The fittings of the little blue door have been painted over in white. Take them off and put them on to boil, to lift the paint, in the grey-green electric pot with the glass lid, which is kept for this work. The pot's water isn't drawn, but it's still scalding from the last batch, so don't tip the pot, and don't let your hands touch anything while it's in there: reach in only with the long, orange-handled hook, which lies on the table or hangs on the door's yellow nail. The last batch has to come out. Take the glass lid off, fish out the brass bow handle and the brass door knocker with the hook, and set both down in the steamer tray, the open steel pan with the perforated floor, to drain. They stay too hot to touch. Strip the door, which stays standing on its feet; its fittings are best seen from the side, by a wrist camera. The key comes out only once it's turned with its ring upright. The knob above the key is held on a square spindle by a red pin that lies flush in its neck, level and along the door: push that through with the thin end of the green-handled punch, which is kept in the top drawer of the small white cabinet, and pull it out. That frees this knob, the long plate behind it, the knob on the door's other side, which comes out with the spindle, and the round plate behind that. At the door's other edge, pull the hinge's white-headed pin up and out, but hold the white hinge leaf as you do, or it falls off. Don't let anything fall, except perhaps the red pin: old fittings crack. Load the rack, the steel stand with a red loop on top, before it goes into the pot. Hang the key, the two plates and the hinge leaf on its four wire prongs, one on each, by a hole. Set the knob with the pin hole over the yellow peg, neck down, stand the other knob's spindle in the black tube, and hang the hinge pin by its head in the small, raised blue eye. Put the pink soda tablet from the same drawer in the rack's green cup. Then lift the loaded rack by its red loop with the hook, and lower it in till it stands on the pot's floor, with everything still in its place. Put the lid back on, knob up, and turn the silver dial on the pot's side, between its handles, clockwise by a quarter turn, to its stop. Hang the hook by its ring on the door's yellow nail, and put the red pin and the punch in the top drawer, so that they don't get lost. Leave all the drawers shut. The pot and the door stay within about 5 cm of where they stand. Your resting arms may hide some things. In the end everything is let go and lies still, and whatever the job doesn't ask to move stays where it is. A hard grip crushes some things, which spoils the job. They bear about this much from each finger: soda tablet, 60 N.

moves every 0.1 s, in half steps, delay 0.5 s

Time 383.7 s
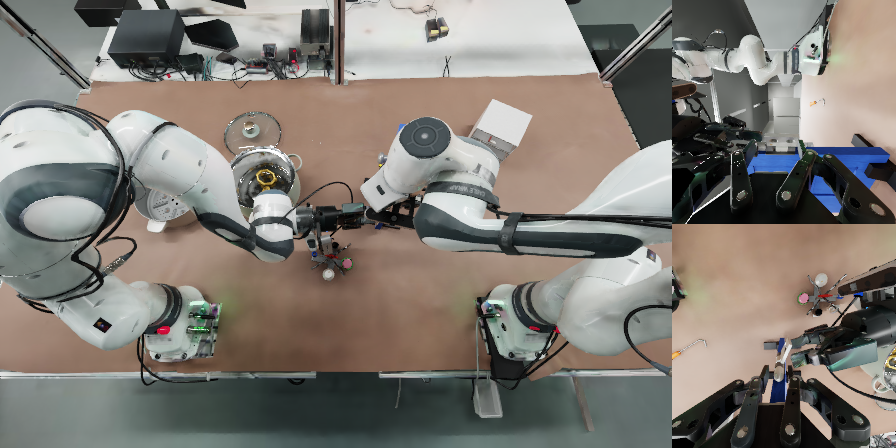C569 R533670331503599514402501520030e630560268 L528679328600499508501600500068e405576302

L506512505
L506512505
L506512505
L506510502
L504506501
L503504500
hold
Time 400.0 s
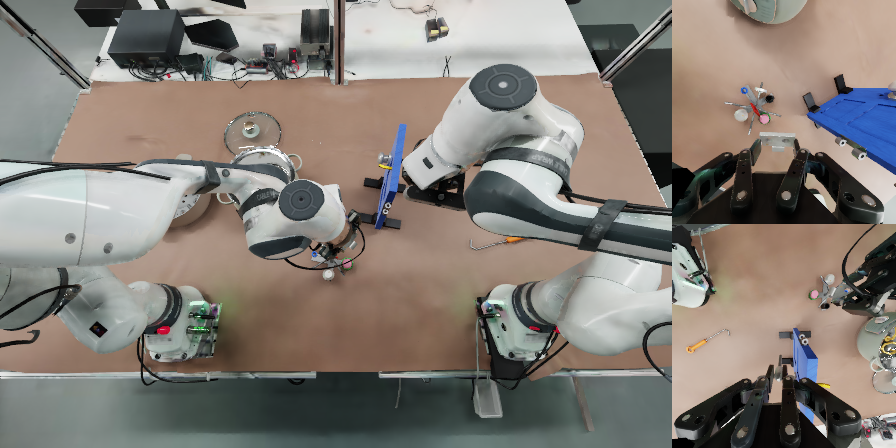C569 R550650333503599514402500519014e646561256 L505681308523597512562476575052e390562271

L542520456502512524490
L544526446500512527490
L549534439501512530490
L553542437501514530490
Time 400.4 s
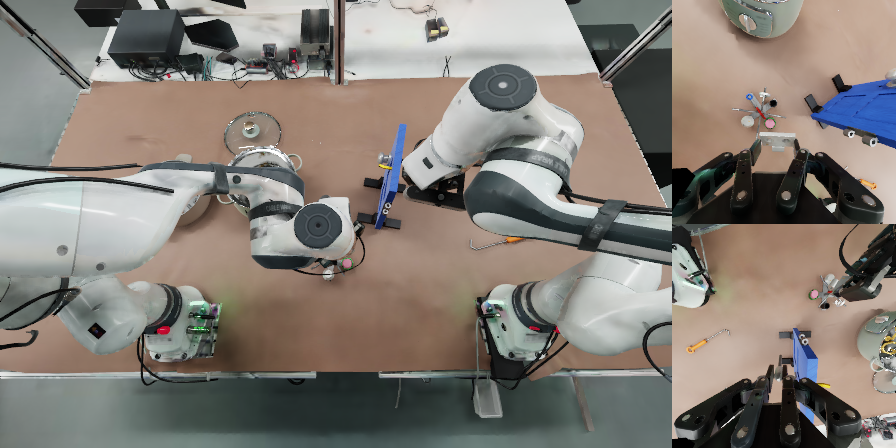C569 R550650333503599514402500519014e646561256 L504680303514597518570477568052e392562270

L553552444500512527490
L550558452500510524490
L547566465502508518490
L542570476501506516490
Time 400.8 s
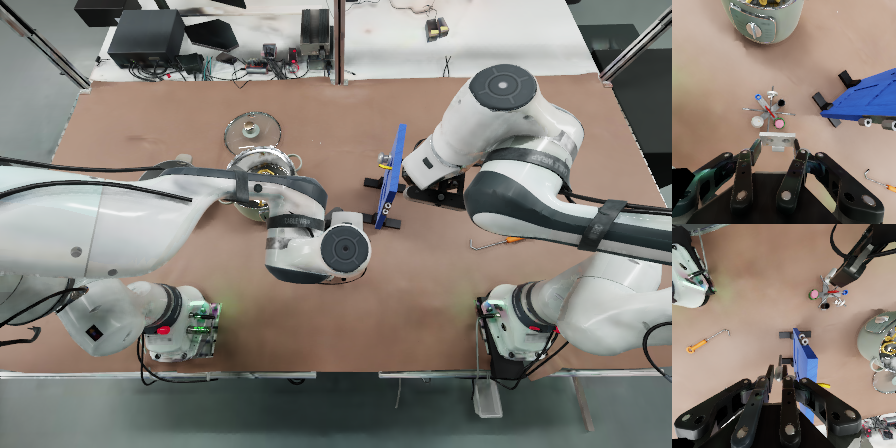C569 R550650333503599514402500519014e646561256 L504682296501598520576486564052e396563273

L538574488501504508490
L536576499501502506490
L534558505
L533554506
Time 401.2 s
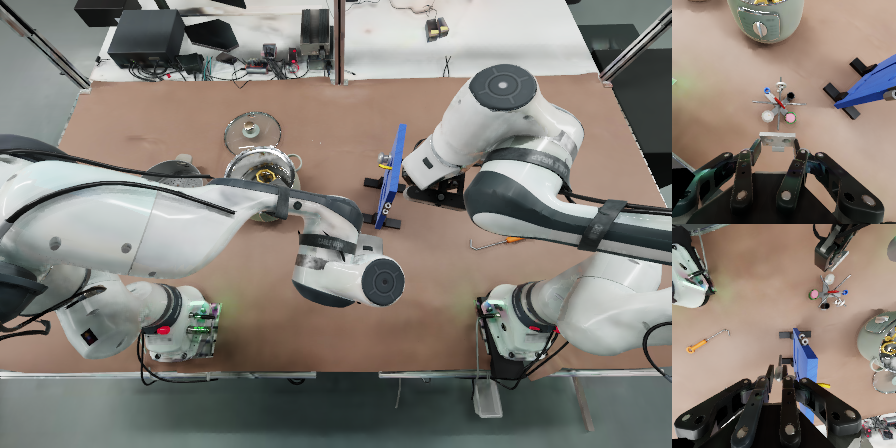C569 R550650333503599514402500519014e646561256 L506688286488597521581497559052e406568279

L535548506
L534546505
L535544503
L534542505
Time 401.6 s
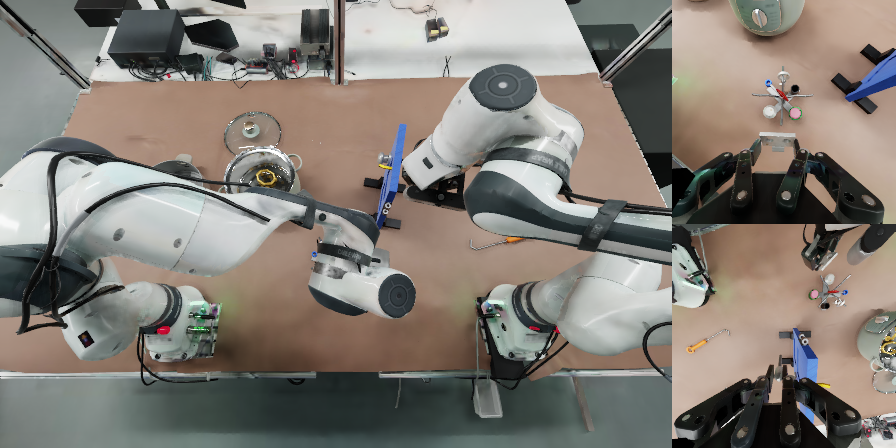C569 R550650333503599514402500519014e646561256 L507697283483596521582502558053e414573283

L532540503
L532540503
L532538503
L532538503
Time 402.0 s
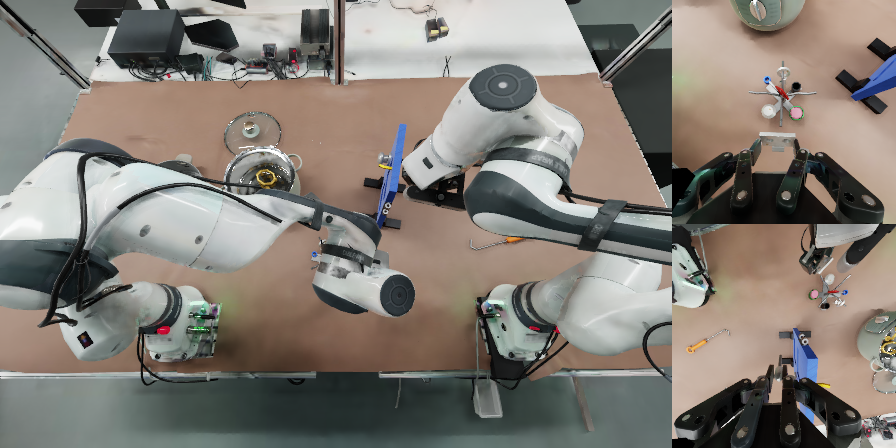C569 R550650333503599514402500519014e646561256 L507703283481596520581503558053e417575284

L532532503
L532528503
L532522503504504495490
L532520503504504495490
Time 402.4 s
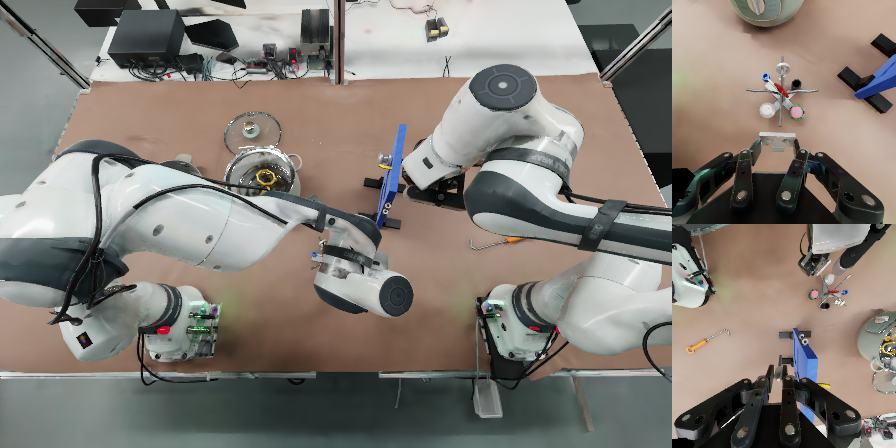C569 R550650333503599514402500519014e646561256 L507706283481596520581503558053e419577285

L531518505
L529520504
L529520504
L529520504
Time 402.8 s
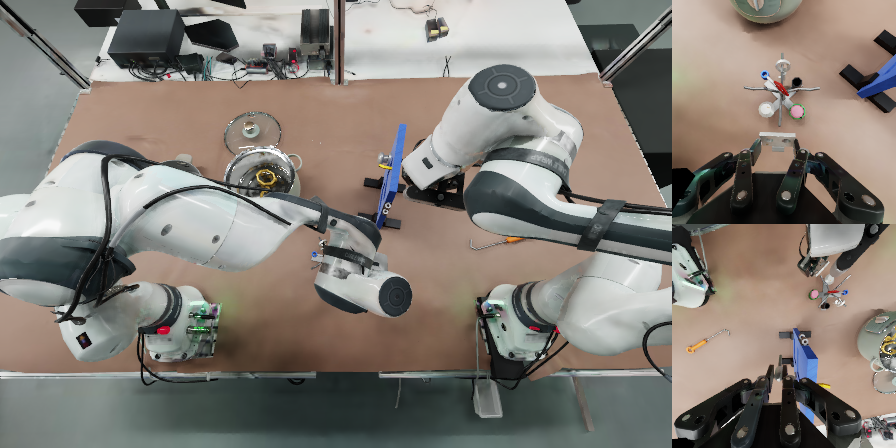C569 R550650333503599514402500519014e646561256 L507708283481596520581504558053e420578285

L529520504
L529520504
L525518503
L519514501
L512506501
L506500502
L505498504
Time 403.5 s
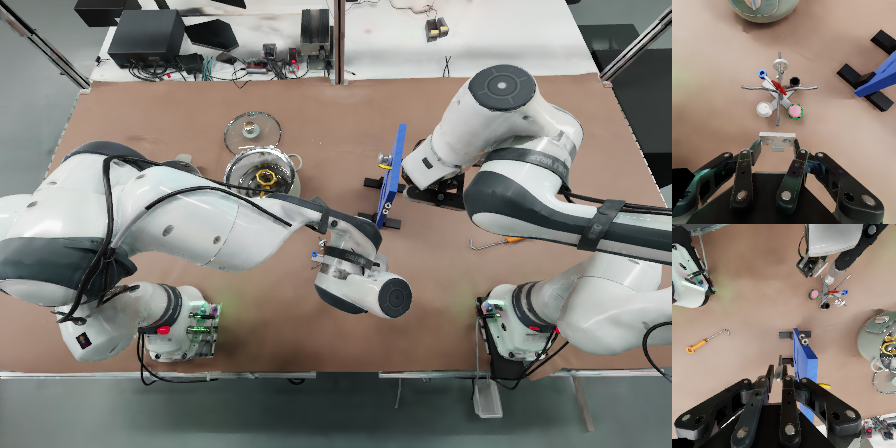C569 R550650333503599514402500519014e646561256 L508708284483596521582502557053e420578285

L503496502
L503496502
L502498501
L500498503
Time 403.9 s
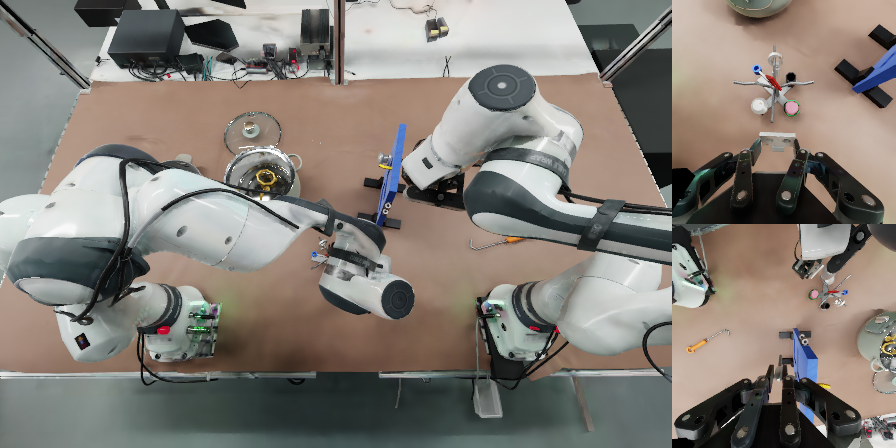C569 R550650333503599514402500519014e646561256 L511711283483596522582502557053e423580286

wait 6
L500498503505498504490
L500498503509498504490
L498498503517498510490
L496500502525498513490
L496502502527498514490
L499504502524496515490
L496508505516498512490
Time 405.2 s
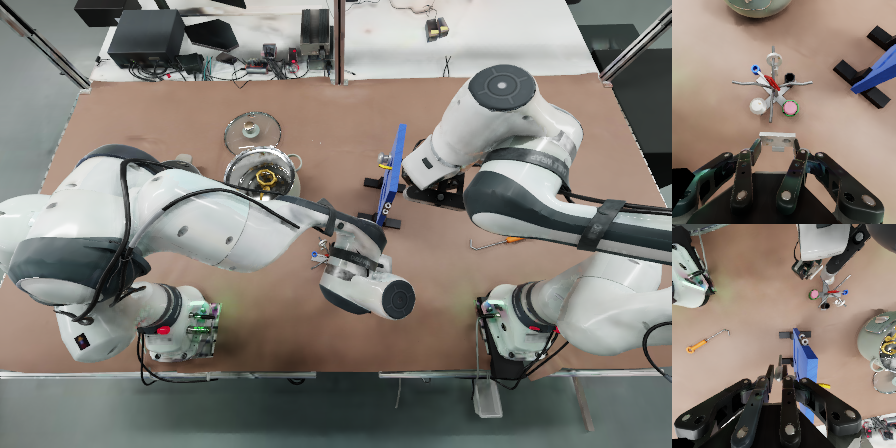C569 R550650333503599514402500519014e646561256 L511711284484596523582501557053e423580286

L495508511511498508490e519514477
L491510516505498506490e510506483
L489506519504498505490
L486506512
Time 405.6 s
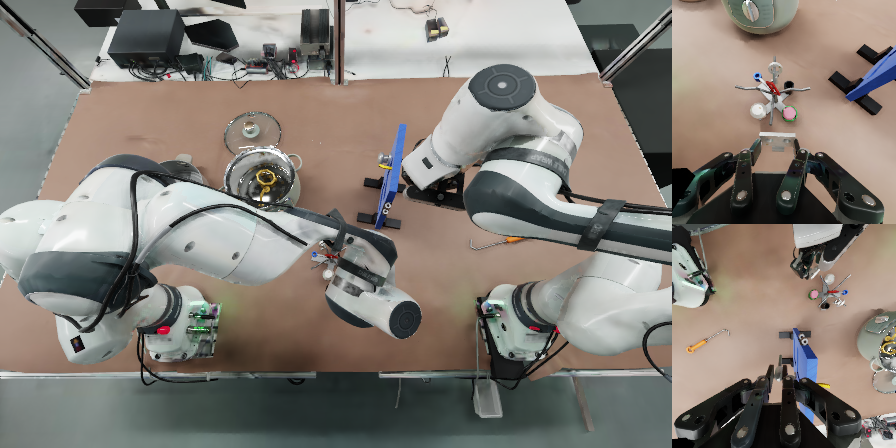C569 R549650333503599514402500519014e646561256 L511710285479592534582497557052e426582282

L486506509
L486504505
L488504499
L490504497
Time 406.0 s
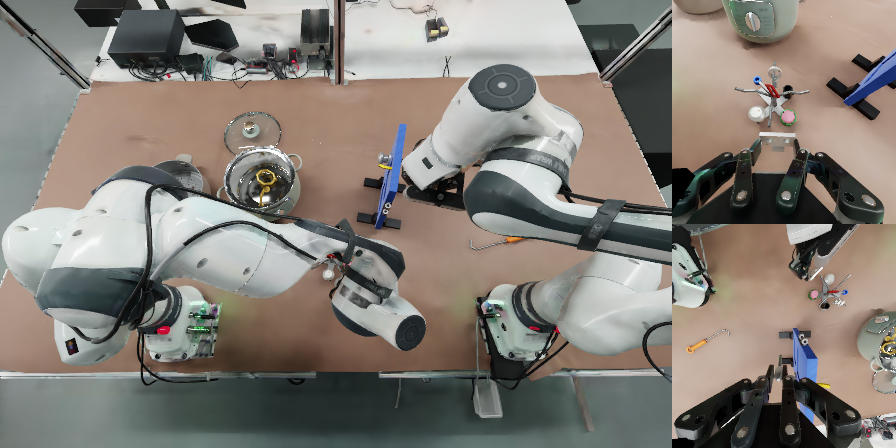C569 R549650333503599514402500519014e646561256 L511712286476588540582496558052e429584280

L489504495
L489504495
L489504495
L489504495
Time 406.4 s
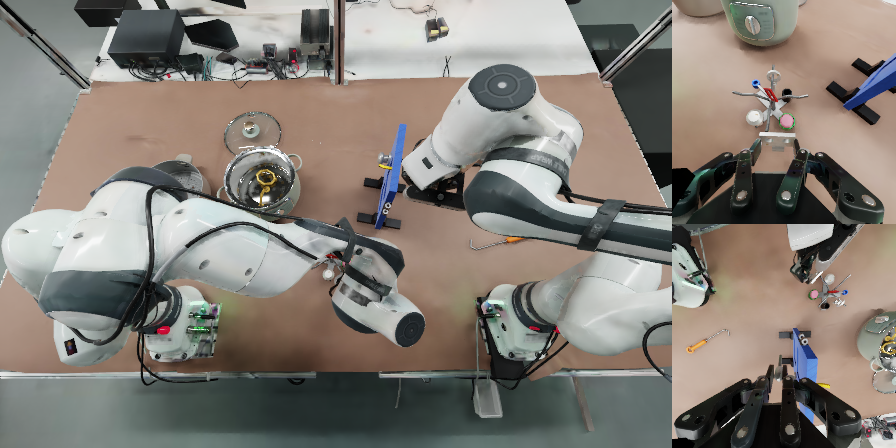C569 R549650333503599514402500519014e646561256 L510712288475588541581495558052e429584279

L489504495
L489504495
L491502496
L492500497
L495498496
L497498498
L497498498
L497498498
L497498498
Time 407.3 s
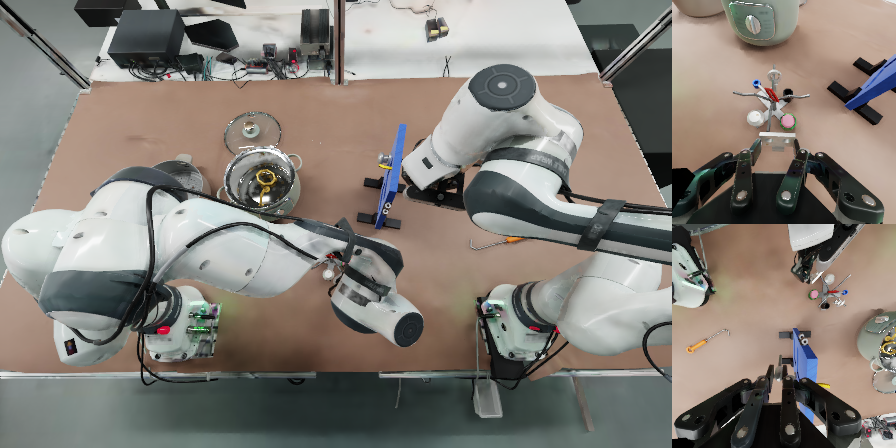C569 R549650333503599514402500519014e646561256 L509713288475588541581496558052e429584279

L497498498
L497498498
L497498498
L497498500
L497496500
L499496502
L498496499
L498496499
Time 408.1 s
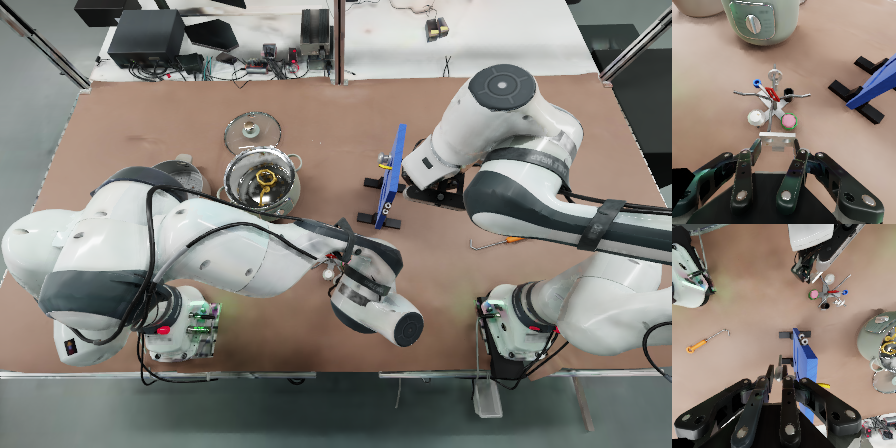C569 R549650333503599514402500519014e646561256 L509713288475588540581497558052e429584279

L498496499
L498496499
L498496499
L498496499
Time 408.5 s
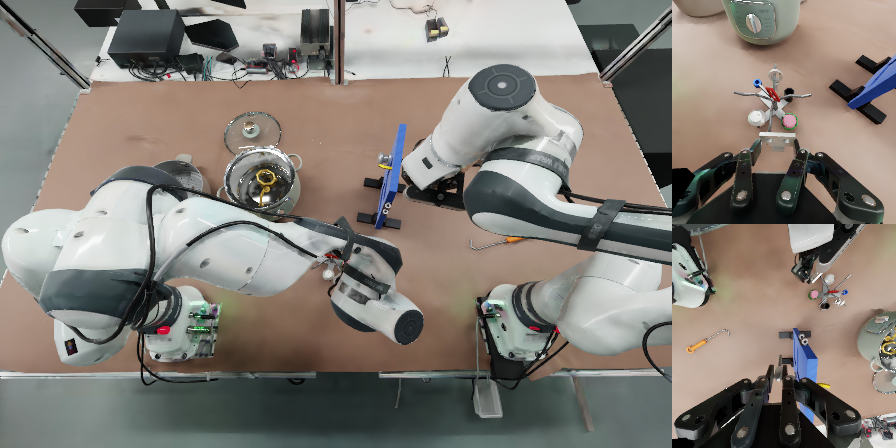C569 R549650333503599514402500519014e646561256 L509713288474588540581497558052e429584279

L498496499
L498496499
L498496499
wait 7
L498504503
